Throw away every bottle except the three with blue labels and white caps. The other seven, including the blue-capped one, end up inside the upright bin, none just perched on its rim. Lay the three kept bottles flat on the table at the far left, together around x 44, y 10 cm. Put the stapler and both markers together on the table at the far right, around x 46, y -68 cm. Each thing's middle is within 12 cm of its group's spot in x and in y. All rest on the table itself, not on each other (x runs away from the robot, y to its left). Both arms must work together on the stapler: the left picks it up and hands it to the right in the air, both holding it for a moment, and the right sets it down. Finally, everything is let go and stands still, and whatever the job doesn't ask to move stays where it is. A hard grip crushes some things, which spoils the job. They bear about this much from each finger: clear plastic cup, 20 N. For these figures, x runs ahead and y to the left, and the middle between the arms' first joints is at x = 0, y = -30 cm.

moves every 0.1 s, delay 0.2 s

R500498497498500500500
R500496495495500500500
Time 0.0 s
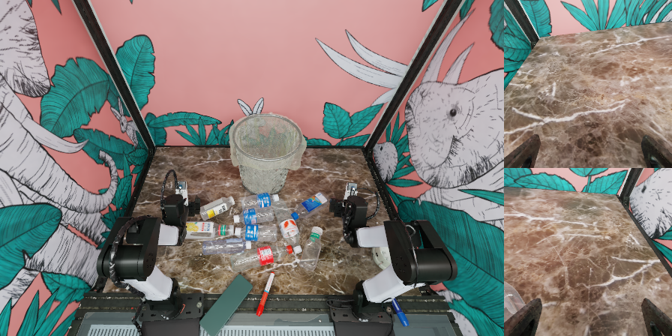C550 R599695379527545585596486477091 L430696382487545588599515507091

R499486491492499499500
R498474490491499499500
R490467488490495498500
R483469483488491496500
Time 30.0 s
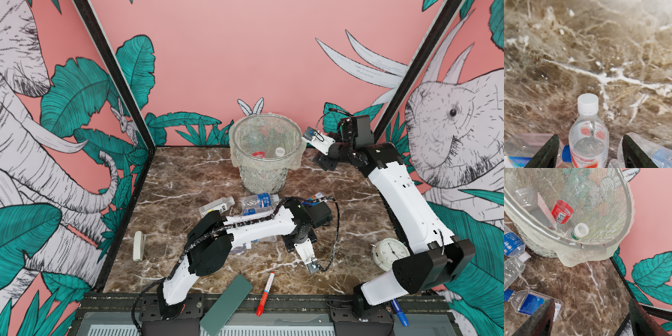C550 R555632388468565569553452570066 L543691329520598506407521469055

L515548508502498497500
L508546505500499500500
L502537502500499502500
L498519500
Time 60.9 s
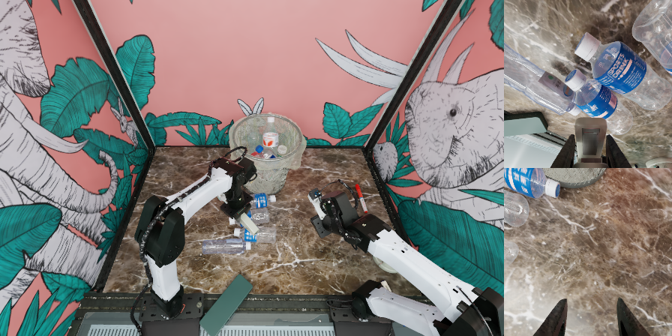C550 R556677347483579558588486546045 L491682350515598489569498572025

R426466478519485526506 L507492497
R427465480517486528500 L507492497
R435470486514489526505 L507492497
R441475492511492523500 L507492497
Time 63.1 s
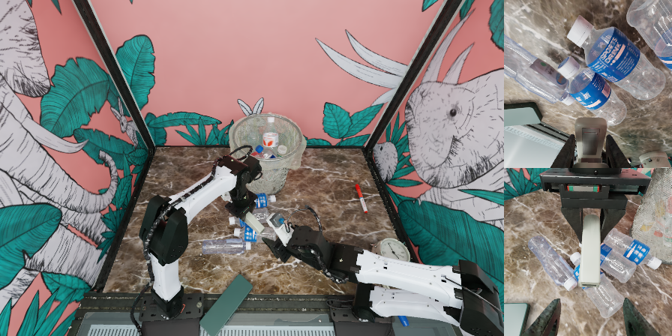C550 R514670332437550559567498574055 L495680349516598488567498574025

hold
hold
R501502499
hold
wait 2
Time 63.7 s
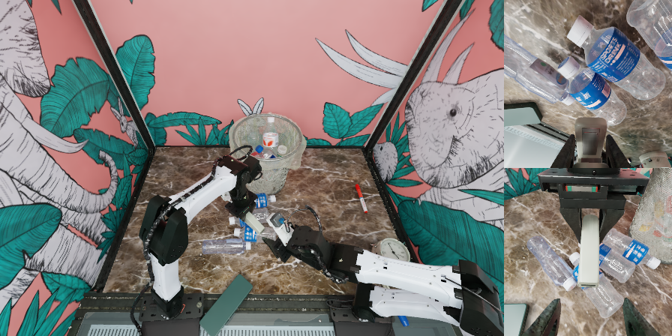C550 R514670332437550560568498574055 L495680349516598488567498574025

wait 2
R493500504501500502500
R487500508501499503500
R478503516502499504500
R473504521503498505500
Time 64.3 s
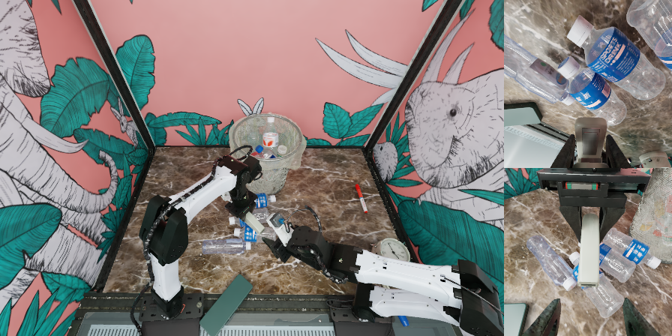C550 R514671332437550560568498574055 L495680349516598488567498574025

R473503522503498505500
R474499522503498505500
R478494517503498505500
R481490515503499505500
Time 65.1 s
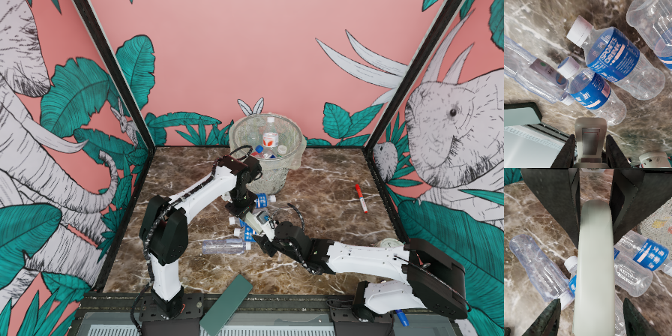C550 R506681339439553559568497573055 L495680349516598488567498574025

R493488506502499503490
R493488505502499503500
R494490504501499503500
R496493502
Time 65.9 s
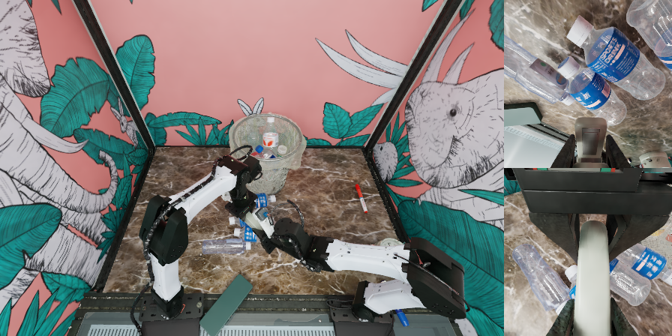C550 R504678341437550559568498573030 L495680349516598488568498574025

R500500500500500500488
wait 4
L500500500500500500514
L500500500500500500508
L500500500500500500519
L500500500500500500510
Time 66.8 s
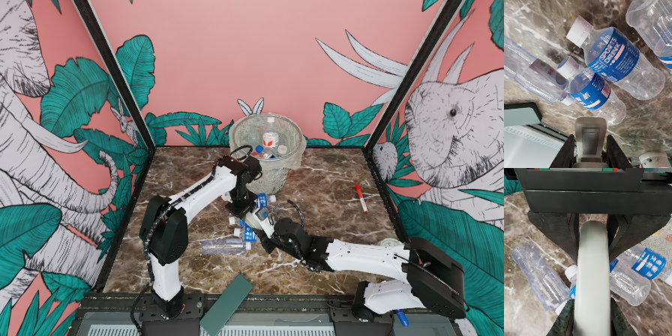C550 R504678341437550559568498574030 L495680349516598488568498574031

L499500500500500500507
hold
hold
hold
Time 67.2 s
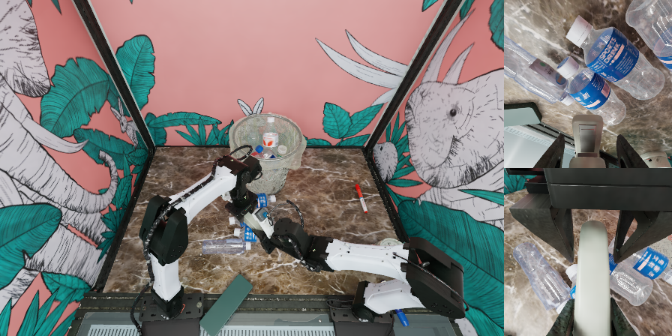C550 R504679341437551559567498574030 L495680349517598488568497574045

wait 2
R507498496500501499490 L495491497498500501500
R514497491499501498490 L490481494496500503500
R530494486498503496490 L488470493497505503500
R544494483498505495490 L486465492498510503500
R557500491498508496490 L491475495504519502500
R563509501497511496490 L496485500509526501500
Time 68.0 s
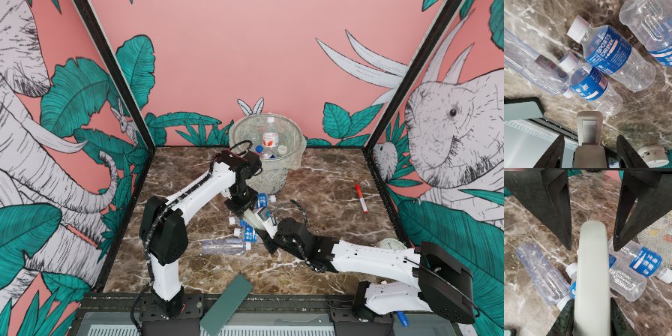C550 R508675339437550559568498574030 L495673349517598489569496572045

R569518520498517498490 L501497500513536501500
R570521531498520499490 L506499500518543500500
R568522539500521501490 L510502496520547500500
R563519544502521502490 L510504495520548500500
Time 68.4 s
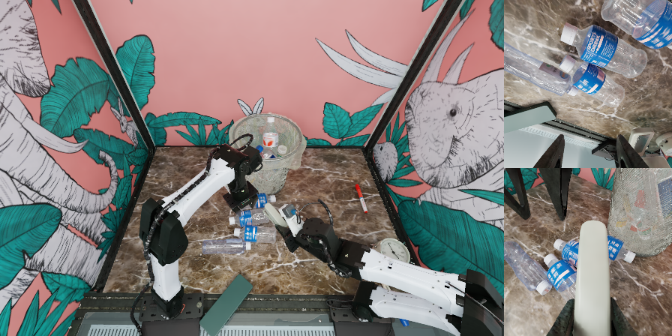C550 R527672342446548569578499563030 L495668349515598492584491553045

R558516547504520504490 L510506497520548501500
R554512551507519505490 L510508499520548502500
R554513553508518504490 L512509500520548503509
R554513554509516503490 L513508500520547504509
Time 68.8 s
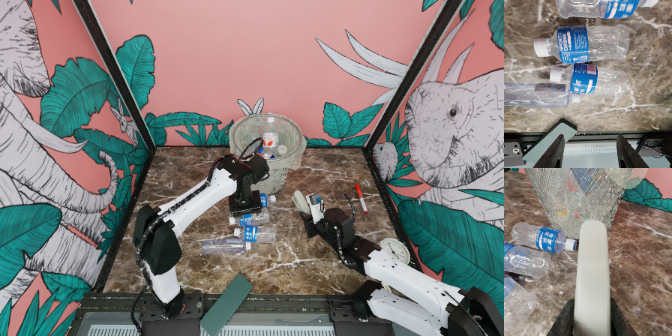C550 R552679358469548582593499536030 L498670345515599500599485508045

R555513554509515503490 L514508501520547504511
R554513553509513502490 L514507502520547504507
R551512552509511502490 L514507503521547505510
R548508554511509501490 L516507504521547505507
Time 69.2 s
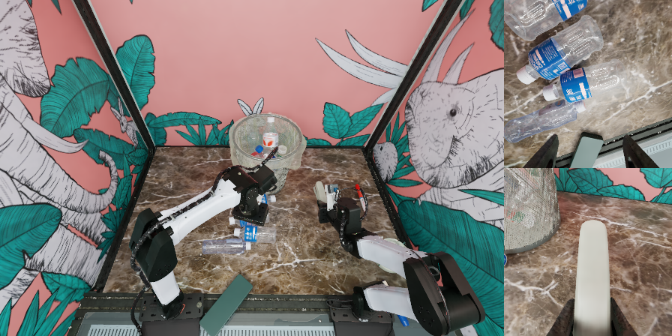C550 R574689374489549587599499513030 L502674342514599508592490461058

R535510545512506501490 L517508504521547506510
R524515534511503500490 L518508504522547506507
R510519519508500500490 L518509505522546506510
R502520511506499500490 L519508505523546506507
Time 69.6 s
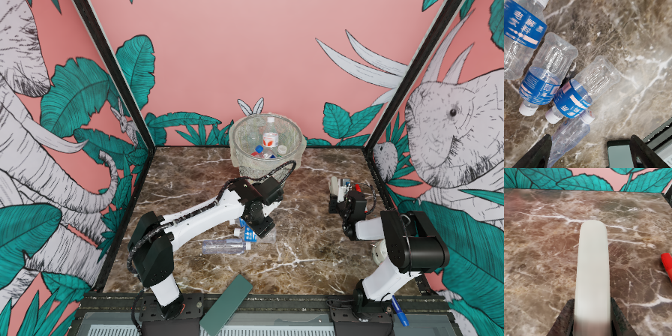C550 R591700387502548588600500498030 L507678340514598516564503424071

R499515506505499501490 L521508507523544506510
R499512503503499501490 L522508507522542506507
R499506501502499501490 L521510508520536505507
R499503500501499501490 L519512509518530504500
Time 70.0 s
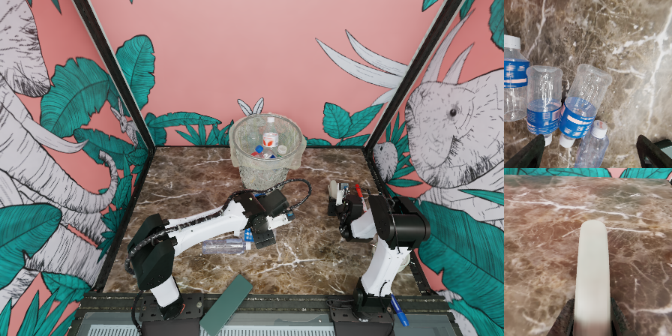C550 R593710389503548587600499497030 L511683338516596524524520405083

R498502500501499500514 L516516510513519502500
R498502500501499501505 L514519511509511500500
R498502500500499501514 L509516509505504500500
R498506497499499501508 L502515505502501501500
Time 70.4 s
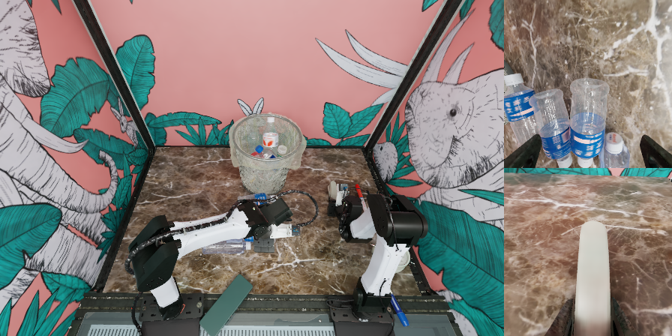C550 R593710390503547588600499497035 L515687338520593530496532405088

R498505487497499501507 L500509503
R498502479497499501500 L500507503
R496498463495498500500 L501506504
R495490454495498500500 L501505504
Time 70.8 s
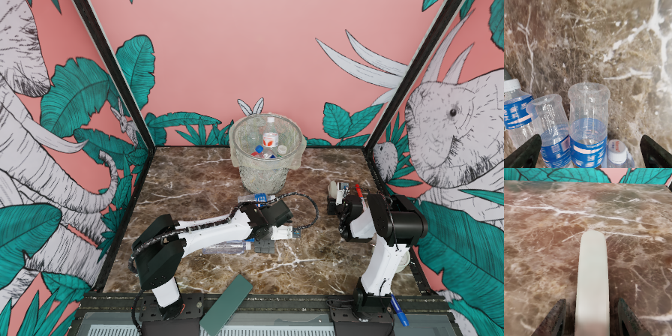C550 R593709390503546589600500497046 L516690338520593530494532405088

R487492454491494499500 L502505504
R479502456486491498500 L502505504
R465515456479485496500 L501504504
R452526451473480494500 L501504503
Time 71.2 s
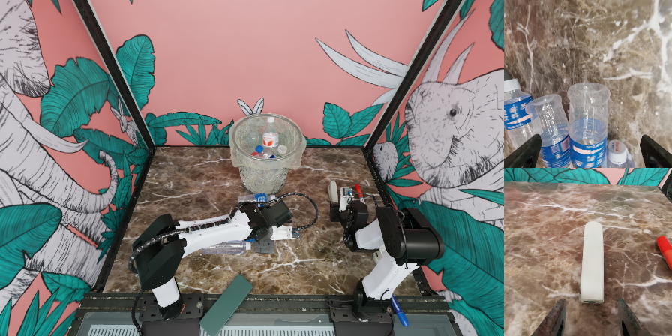C550 R592702380502546589600499499046 L516690338520593531494532406088

R450525456475479493500 L501503502
R455520462478480493500 L500501501
R466513473484484494500 L500500501
R472505482490487496500
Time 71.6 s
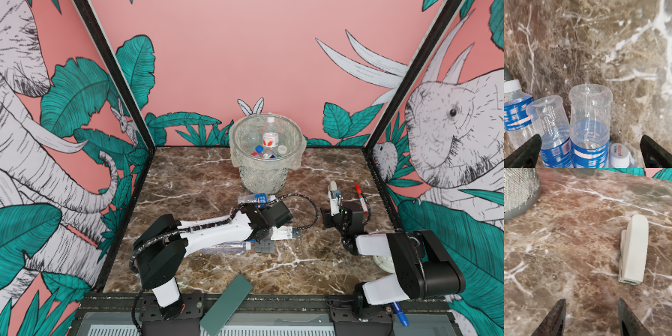C550 R577701371488557581598495518046 L516691339520593532494534406088

R483502489494492498500
R490501494497496499500
R496501495
R496502495
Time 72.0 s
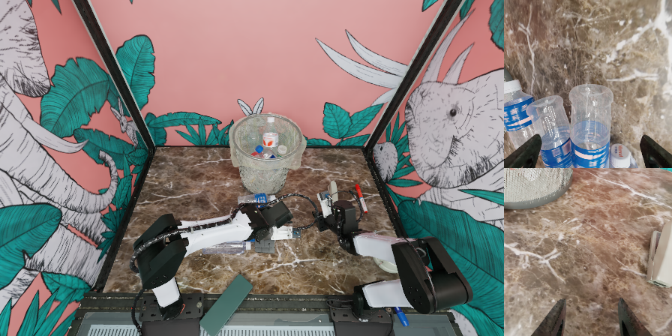C550 R569700369481562576595493530046 L516691339520592532494534406088

R497502495
R498502495
R498502495
R498503495
R498503496
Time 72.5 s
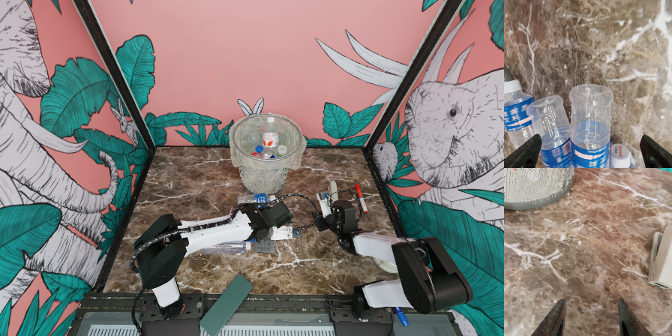C550 R569700368480562576595493530046 L516691339520592532494534406088

R500503497
R500502498
hold
hold
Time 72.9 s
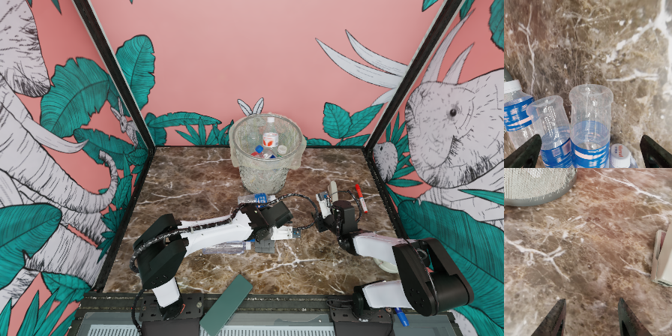C550 R568701367480564575595493531046 L516691339520592532494534406088

hold
hold
L504505501501504499500
L508510503502508498500
L513522510502506497500
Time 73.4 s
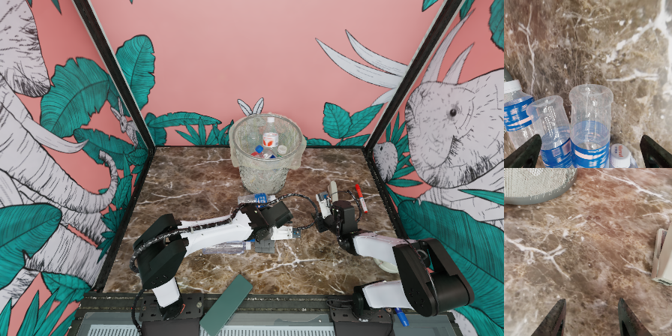C550 R568701367480564574595493531046 L516691339520592532494534406088

L516533515502503496500
L515538516501501497500
L512536515501500497500
L509526511500500497500
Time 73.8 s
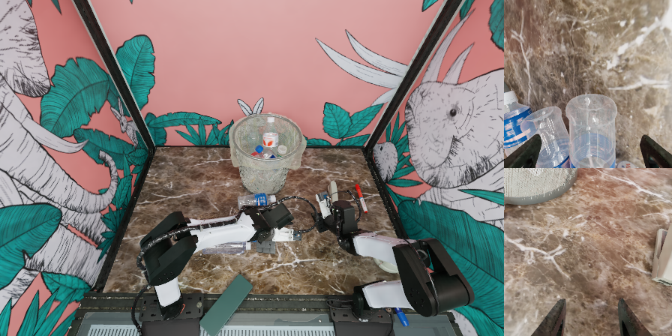C550 R568701367480564574595493531046 L518698341521592533489536407088

L506518507500500498500
L502510503
L500507500499500499500
L499505499499500499484
